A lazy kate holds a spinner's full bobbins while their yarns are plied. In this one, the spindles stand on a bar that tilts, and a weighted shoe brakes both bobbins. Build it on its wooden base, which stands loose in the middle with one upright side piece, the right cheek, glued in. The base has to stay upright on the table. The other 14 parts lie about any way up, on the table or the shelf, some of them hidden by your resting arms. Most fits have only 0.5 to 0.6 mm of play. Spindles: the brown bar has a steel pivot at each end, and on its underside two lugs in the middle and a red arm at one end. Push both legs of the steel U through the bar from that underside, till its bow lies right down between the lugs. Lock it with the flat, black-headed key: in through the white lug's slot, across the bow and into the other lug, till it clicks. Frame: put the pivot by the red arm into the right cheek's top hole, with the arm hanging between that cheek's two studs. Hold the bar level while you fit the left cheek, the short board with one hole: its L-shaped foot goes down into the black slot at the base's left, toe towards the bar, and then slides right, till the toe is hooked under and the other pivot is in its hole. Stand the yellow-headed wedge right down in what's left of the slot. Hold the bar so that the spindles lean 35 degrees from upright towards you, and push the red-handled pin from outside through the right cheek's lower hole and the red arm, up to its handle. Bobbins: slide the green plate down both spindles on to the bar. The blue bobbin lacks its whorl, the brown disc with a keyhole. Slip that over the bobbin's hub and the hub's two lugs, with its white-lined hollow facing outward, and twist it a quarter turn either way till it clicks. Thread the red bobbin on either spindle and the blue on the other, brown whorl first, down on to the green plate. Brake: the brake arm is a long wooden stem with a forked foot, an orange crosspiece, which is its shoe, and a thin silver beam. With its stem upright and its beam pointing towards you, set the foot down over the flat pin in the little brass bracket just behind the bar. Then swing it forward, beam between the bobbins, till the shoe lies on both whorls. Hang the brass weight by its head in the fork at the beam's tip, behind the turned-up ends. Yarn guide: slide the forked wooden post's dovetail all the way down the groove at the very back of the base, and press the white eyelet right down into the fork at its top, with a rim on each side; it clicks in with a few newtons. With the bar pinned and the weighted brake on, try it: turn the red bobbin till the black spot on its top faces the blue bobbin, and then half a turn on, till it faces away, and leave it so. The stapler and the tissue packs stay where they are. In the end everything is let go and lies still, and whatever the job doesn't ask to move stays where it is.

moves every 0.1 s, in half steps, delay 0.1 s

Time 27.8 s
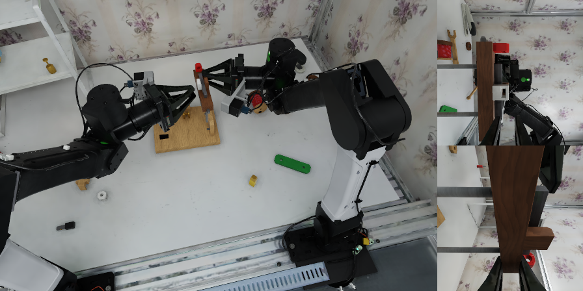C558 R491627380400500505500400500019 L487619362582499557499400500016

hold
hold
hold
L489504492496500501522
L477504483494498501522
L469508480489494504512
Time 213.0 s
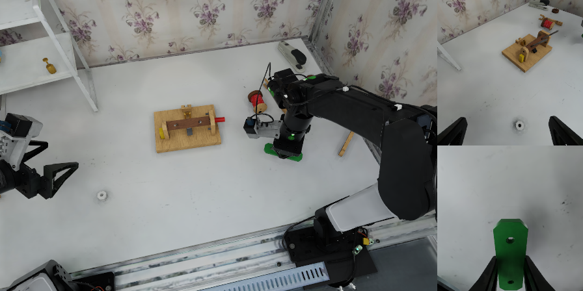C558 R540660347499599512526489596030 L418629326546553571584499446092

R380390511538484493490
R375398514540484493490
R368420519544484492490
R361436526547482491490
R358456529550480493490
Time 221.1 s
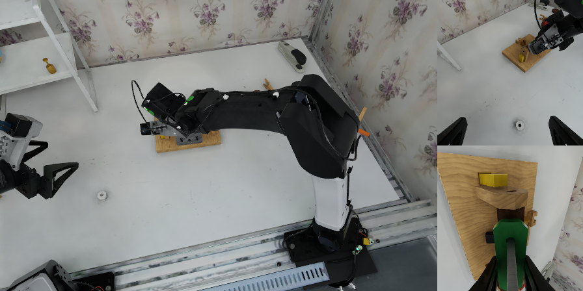C558 R480660368491578562488438577035 L418629326546553571584499446092

hold
hold
hold
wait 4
R500490490500500500528 L492506500498492500474
R502478480500500500528 L482510499498484500474
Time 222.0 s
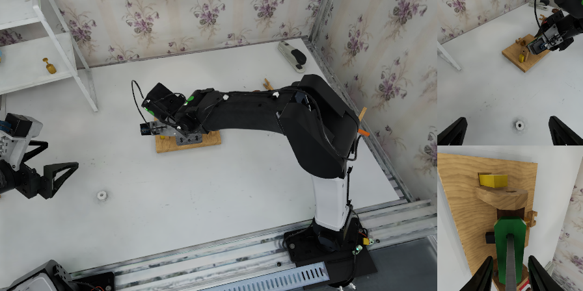C558 R480660368491578562488438577054 L418629326546553571584499446081

R517460473499506504515 L466522497494470499486
R531438465498510508500 L454526497493456497500
R574416476499522518500 L437534498491440496500
R611408487497534524500 L423538497489428496500
R643420499494546529500 L413540499487420495500
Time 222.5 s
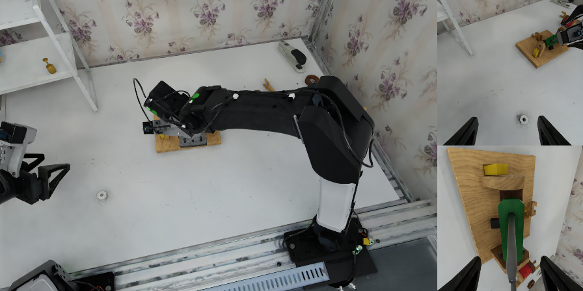C558 R488651363492579561497439579068 L411636324527557577595495470067

R658434514492554533500 L404540500487416493500
R663452523491556537500 L398540499489412494500
R658462525490556539500 L397540496489408496500
R652474536490556541500 L395538496491406496500
R645482542490554543500 L395534496490406498500
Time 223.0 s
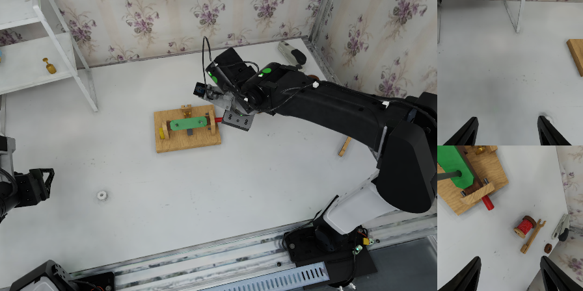C558 R522640370499580560541446573068 L396646322490566574597491521067

R636496555490552543500 L393536494492406498500
R627506561492550543500 L394536492492404498500
R614516573494546544500 L394536488492404500500
R606524586496544544500 L397530486493404503500
R597536600498542542500 L397526486495406505500
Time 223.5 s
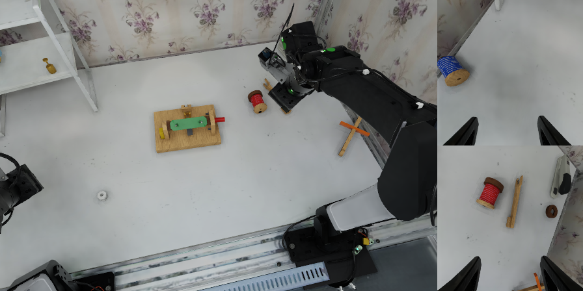C558 R550643381504584554575462554068 L381657320462576553576492565067

R590530613504542542500 L396516488497408507500
R582524626508542540500 L401500497502416513500
R580524632511542539500 L407498498503422515500
R576530633511540537500 L421506499505442515500
R575538629510538534500 L429514500506458513500
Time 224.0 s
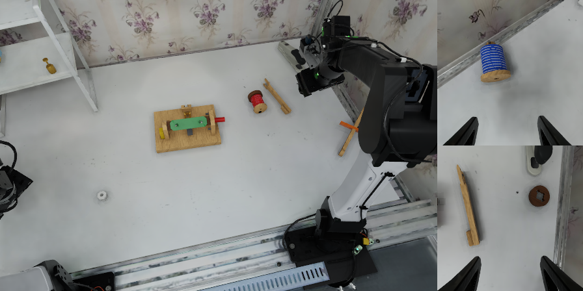C558 R574657403502588547596485524068 L365668318445581519534501594067

R561540616508532530500 L449504502506474513500
R549540605509528526500 L464490507508484512500
R525536582509518518500 L475478512508490512500
R509532567509512514500 L478478508506492511500
R499514545509506508500 L480480506504492509500
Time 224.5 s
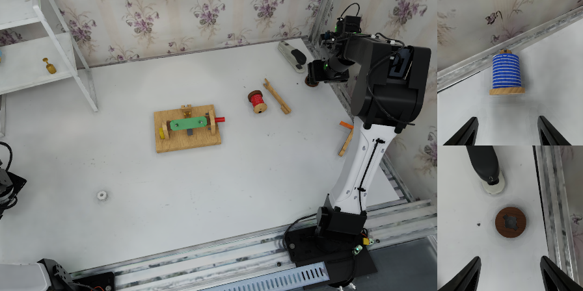C558 R584668419499589546600497507068 L361671317442580515526500597067

R500498533509502506500 L481480504504492509500
R499484524511500504500 L485484505502494509500
R499480524512500502500 L489490502501496504500
R500482520510500502500 L496496499
R499484518508500502500
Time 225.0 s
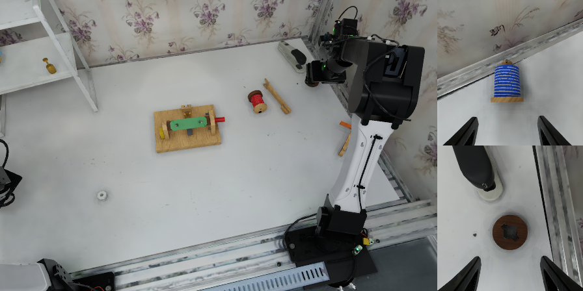C558 R584671422498588547600499505068 L359668318438577515523499597067

R499486516508498502500
R500490512 L502504498
R499496506 L502504498
L502504498
hold
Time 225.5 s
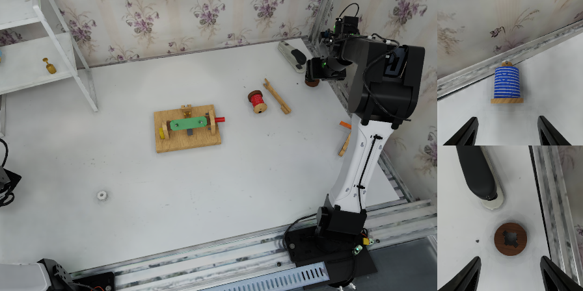C558 R583669424497586550600500505068 L359668318438577515523499597067

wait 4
L494510501500500500500
L485518501502498498500
L479526504
L478524510
L481520515506504503500
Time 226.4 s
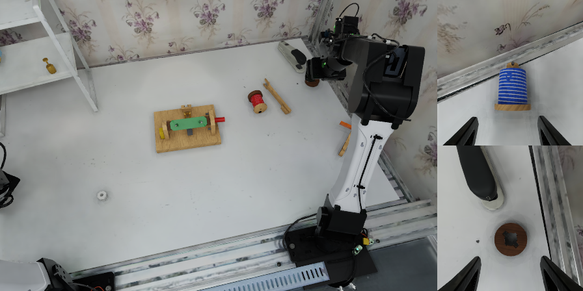C558 R583669424497586550600500505068 L356671317439578512520500598067

L489510514506504503500
L491508513506504503500
L492512511504504501500
L490518508
L490518508
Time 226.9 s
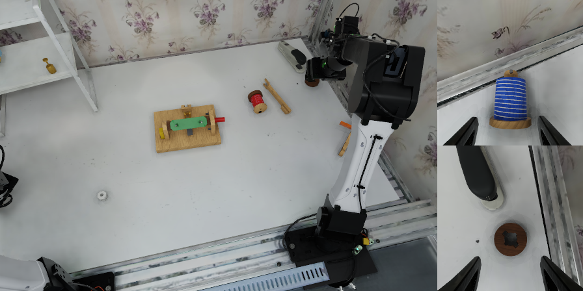C558 R583669424497586550600500505068 L353674318438577513519499598067

L492516511504506501500
L494508511504506501500
L498504510504506501500
L501504506
L501504506
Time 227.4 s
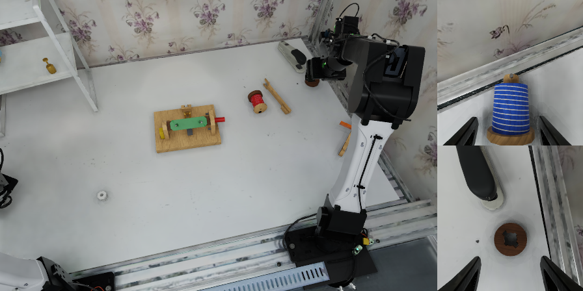C558 R583669424497586550600500505068 L352676319438578513520499598067

L503504505
L503504505
L504504503
L504506499
L504506499
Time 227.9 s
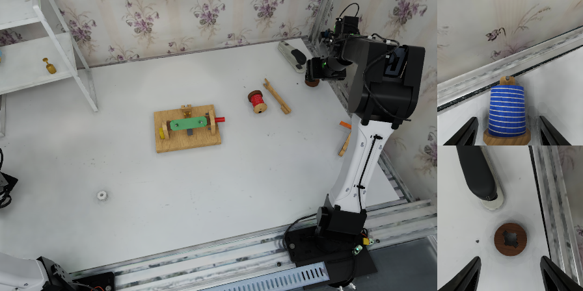C558 R583669424497586550600500505068 L352676319438577515521498598067

L502504498
hold
hold
hold
L500500498500498500460
L500500498500498500460
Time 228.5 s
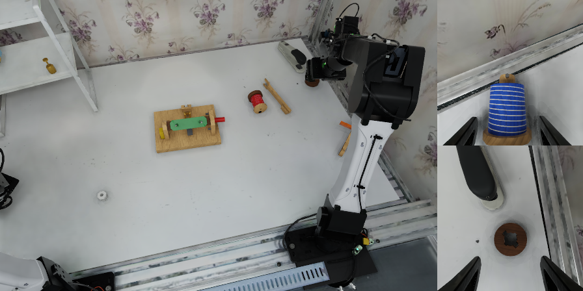C558 R583669424497586550600500505068 L352676319439577516522498598049

L500500498500498500460
L500500498500500500460
L500500498500500500460
L500500498500500500460
hold
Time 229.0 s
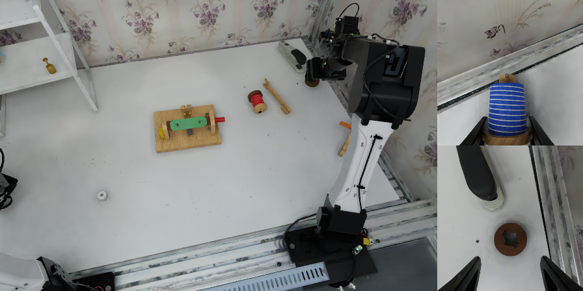C558 R583669424497586550600500505068 L352676319439577516522498598044

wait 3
R501510506
R500520512500498500500
R499530518
R498532522
R497524526
R497506528
R496498530506498499500
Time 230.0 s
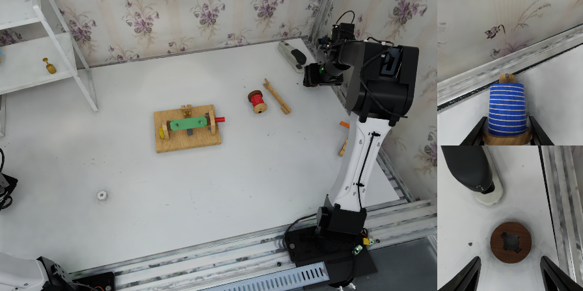C558 R583676425497588547600501506068 L352676319438577516522498598044

R495498527506498499500
R495506527506498499500
R493512523
R493512523
R494504521
